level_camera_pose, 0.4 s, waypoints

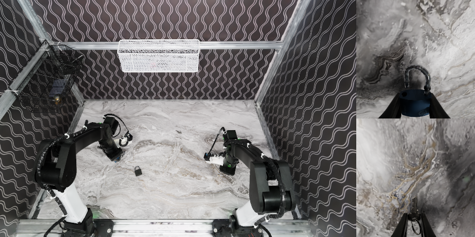R 228 867 378, 0 100 5, 35 -5 94, 18. L -318 862 444, 3 100 0, 71 -2 -70, 37. Camera 892, 0 78 63, 100 0 0
R557717345500600505535495594018 L420715361503600500571498430037

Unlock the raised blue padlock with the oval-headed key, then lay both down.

R557718340500600498534501594000 L420719360499600498571500430000
